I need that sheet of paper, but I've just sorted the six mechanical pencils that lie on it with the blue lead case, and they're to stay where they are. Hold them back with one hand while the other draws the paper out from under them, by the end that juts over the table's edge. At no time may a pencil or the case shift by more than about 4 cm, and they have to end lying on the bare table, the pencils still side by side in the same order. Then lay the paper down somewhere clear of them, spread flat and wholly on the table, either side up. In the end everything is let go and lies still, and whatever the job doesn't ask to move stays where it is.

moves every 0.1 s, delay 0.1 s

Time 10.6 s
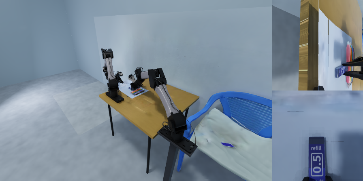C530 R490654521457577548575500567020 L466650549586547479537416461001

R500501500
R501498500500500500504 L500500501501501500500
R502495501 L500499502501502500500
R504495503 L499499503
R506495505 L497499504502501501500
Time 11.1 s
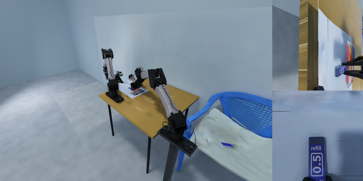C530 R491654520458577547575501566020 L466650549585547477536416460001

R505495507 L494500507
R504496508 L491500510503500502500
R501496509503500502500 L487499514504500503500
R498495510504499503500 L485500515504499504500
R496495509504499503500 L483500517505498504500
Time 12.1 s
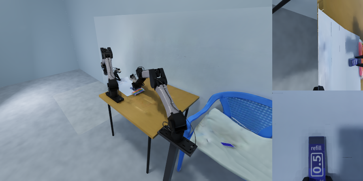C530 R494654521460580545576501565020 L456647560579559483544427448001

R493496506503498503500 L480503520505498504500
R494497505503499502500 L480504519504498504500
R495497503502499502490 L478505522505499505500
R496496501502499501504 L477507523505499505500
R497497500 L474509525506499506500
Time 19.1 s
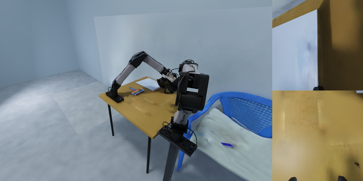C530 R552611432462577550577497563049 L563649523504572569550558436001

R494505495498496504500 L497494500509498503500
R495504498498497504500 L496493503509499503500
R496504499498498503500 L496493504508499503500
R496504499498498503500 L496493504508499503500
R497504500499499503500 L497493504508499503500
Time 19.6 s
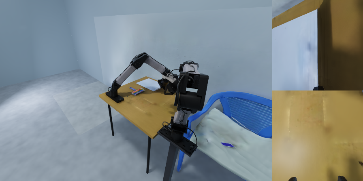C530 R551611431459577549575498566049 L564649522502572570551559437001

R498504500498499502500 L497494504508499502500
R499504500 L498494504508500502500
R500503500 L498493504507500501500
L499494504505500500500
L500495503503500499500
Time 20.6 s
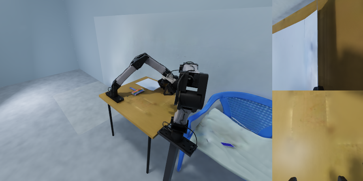C530 R550612431457577547575501566049 L563648523500566575549565442001

L501500500500500499516
L501500499500500499516
L503500497499500499524
L505500495499500499513
L511499488497500497508
L517498482496500496500
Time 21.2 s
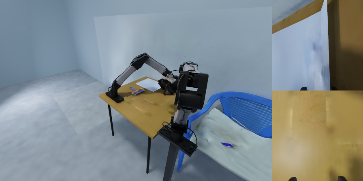C530 R550612431457577547575501566049 L563647522501566575550565442029

L524495474492500494500
L525493469489500494500
L519484472486499493505
L512475477484499493505
L504468485484499494500
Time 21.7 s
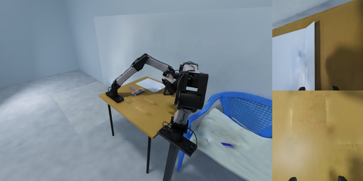C530 R550612431457577547575501566049 L574641513510572569557553437034

L500458489484499493500
L500452492485500491500
L501447493487500489500
L500458497490499492500
L500472498493499495500
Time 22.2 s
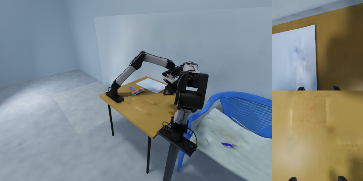C530 R550612431457577547575501566049 L575631510516579559560540430034

L498484498494500497500
L497488498495500498500
L498488498495500498500
L498487499496500498500
L498487500497500498500
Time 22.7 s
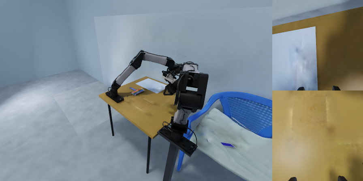C530 R550612431457577547575501566049 L575630510516581556560538429034

L500487500498500497500
L502489500
L502495499
hold
L500502500
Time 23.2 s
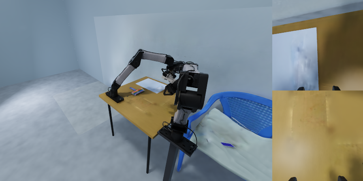C530 R550612431457577547575501566049 L575626510518582555561534429034

hold
hold
hold
hold
hold
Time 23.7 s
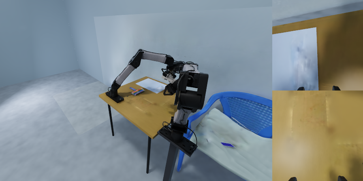C530 R550612431457577547575501566049 L575626510518582555561534429034

hold
hold
hold
hold
hold
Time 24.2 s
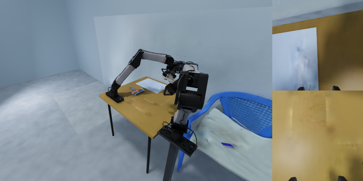C530 R550612431458577547575501566049 L575626510518582555561534429034

hold
hold
hold
hold
hold
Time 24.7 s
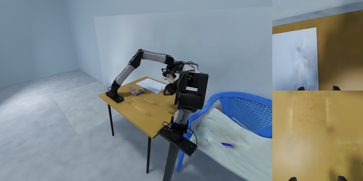C530 R550612431458577547575501566049 L575626510518582555561534429034

done
